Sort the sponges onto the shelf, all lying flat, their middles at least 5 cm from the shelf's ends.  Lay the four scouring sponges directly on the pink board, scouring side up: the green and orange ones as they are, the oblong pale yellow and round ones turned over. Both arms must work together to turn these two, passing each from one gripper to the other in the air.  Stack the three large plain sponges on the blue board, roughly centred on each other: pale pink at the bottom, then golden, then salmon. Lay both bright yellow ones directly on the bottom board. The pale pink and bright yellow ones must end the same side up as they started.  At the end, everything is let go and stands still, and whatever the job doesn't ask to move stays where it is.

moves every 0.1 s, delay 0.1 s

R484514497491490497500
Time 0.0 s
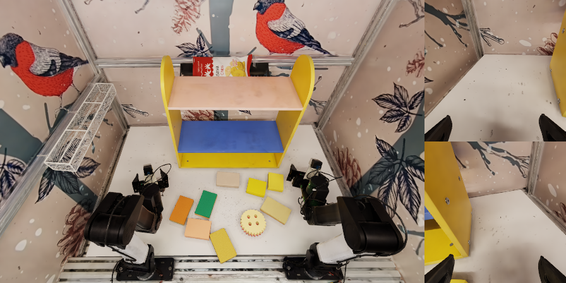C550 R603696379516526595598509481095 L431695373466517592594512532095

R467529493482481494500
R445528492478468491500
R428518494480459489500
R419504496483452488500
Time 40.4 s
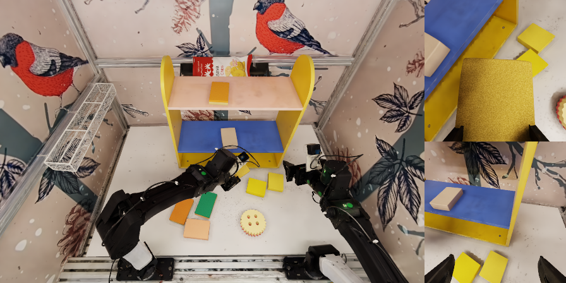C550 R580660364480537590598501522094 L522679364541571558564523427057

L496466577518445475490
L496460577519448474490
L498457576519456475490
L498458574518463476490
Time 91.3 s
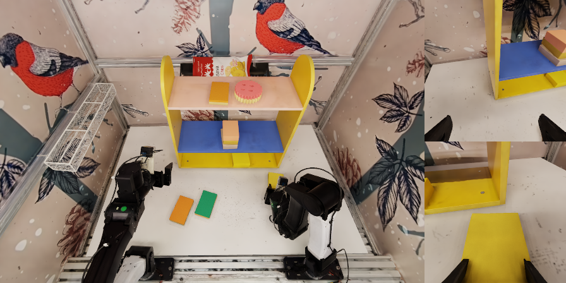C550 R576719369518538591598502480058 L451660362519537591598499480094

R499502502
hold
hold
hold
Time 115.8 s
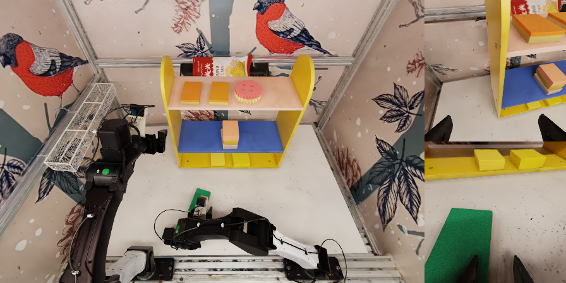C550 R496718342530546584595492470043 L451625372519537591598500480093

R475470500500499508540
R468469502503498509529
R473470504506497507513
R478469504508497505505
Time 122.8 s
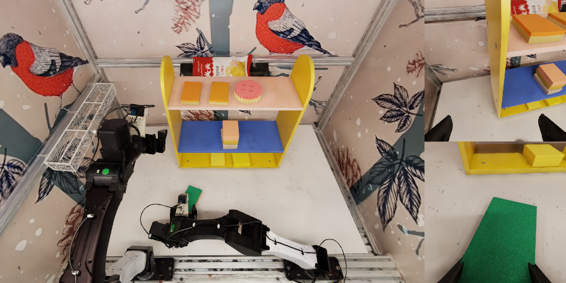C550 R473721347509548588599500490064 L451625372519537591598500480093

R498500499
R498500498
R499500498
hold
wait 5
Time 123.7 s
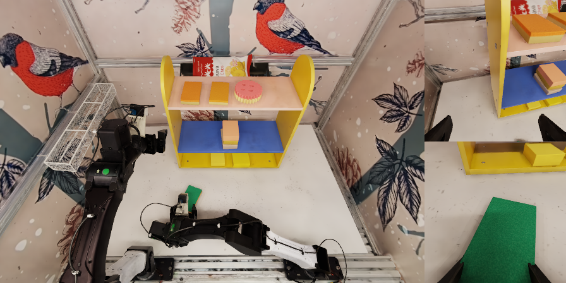C550 R473721347509549587599500490063 L451625372519537591598500480093

hold
hold
hold
hold
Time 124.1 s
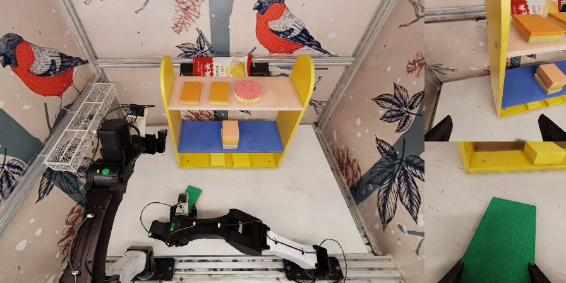C550 R473721347509549587599500490063 L451625372519537591598500480093

R504494500500501497490
R507489499500501494490
R508472500500501495490
R508456501500501496490
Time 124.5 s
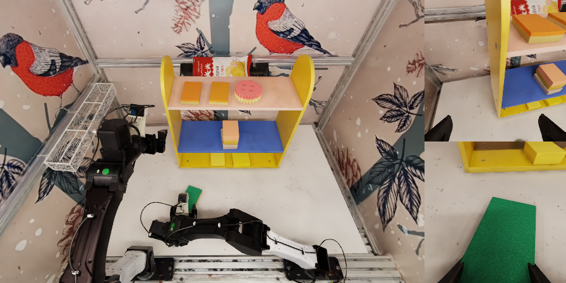C550 R474721347510551586599497490063 L451625372519537591598500480093

R517432506
R524410511503503502490
R536398515504504503490
R547401519504505501490
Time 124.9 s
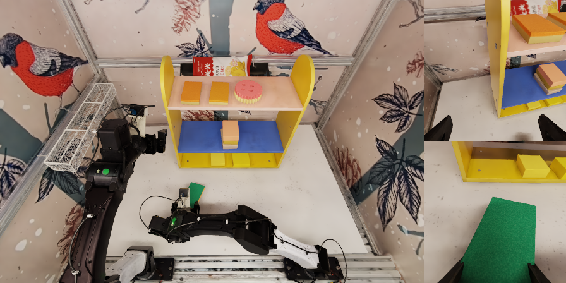C550 R478706346510553584599495491063 L451625372519537591598500480093

R555414519504505498490
R556424517503504496490
R556428515504503496490
R555427514504502498490
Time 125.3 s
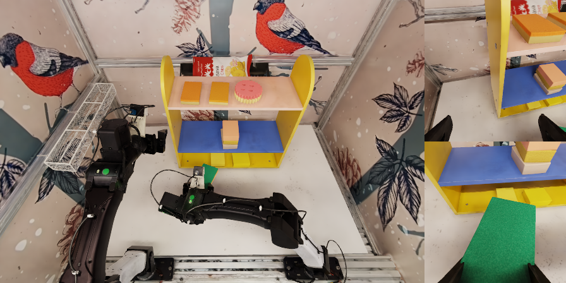C550 R495676352513554583599498486063 L451625372519537591598500480093

R556424514505502499490
R556423514506501500490
R557425513507501499490
R558428512507500499490
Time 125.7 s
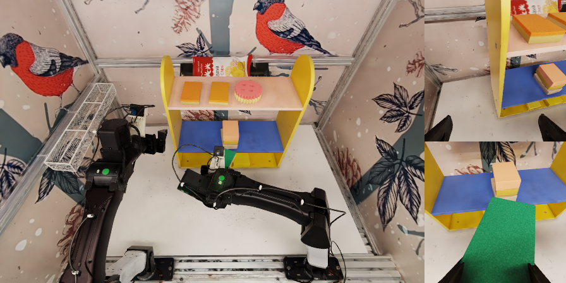C550 R510656356512553584599501485063 L451625372519537591598500480093

R559430513508501499490
R559432514508501499490
R560435518508501499490
R559436521508501500490
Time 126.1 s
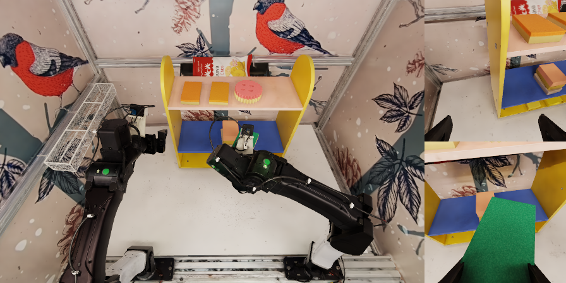C550 R529635360511549587599504485063 L451625372519537591598500480093

R556435529509500502490
R552432536510499504490
R545439550511496502490
R537447562511493500490
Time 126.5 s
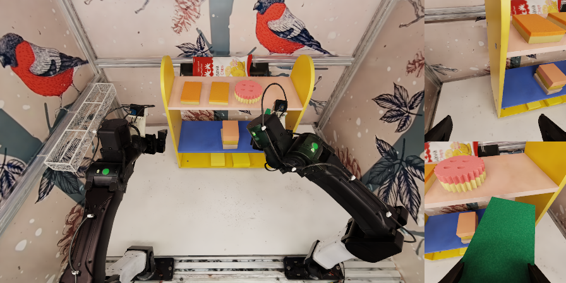C550 R550619369513546588598505482063 L451625372519537591598500480093

R524466574509490497490
R511479584509489496490
R498498579506490496490
R493509570505493497490
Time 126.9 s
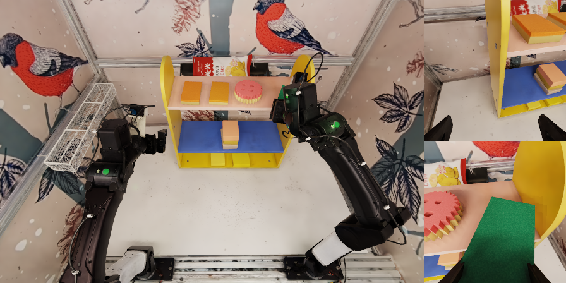C550 R564614390512544589599502486062 L451625372519537591598500480093

R492505547506495500490
R495493532509498502490
R497495519507500501490
R499498516506502501490
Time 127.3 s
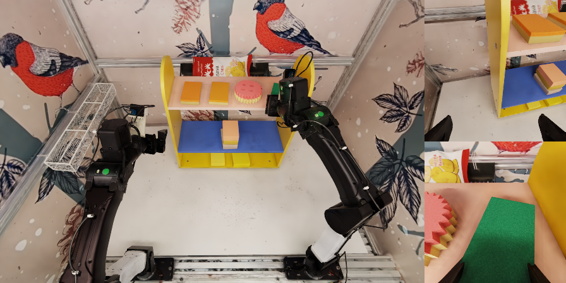C550 R562620402507545589600499493062 L451625372519537591598500480093

R500497514505502502490
R501497511504502501490
R502497509503503501490
R502497509503503501490
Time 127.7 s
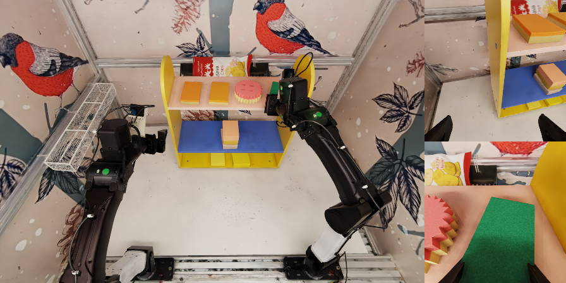C550 R562620404506543590600500494062 L451625372519537591598500480093

R502497508503503501490
R502497508503503501490
R502497508503503501490
R502497508503503501490
R502497506503503501490
R502497503
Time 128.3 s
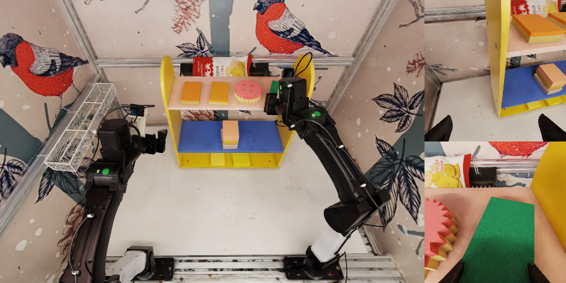C550 R562620406506542590600500493062 L451625372519537591598500480093

R502498501
R501498500
R500498500
hold
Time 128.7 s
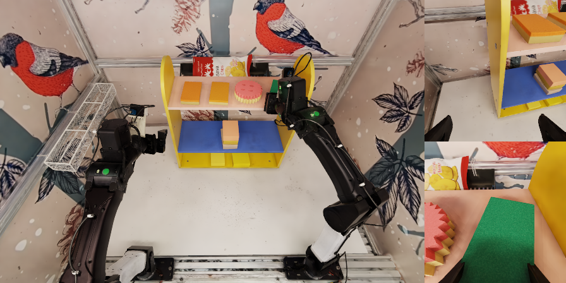C550 R562620406508541591600500491062 L451625372519537591598500480093

hold
hold
hold
hold
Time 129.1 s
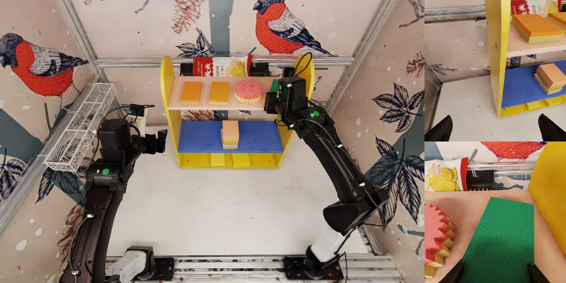C550 R562619406508541591600500491062 L451625372519537591598500480093

R499500499500499500525
R500500499500499500525
R500499499500499500522
R500498498
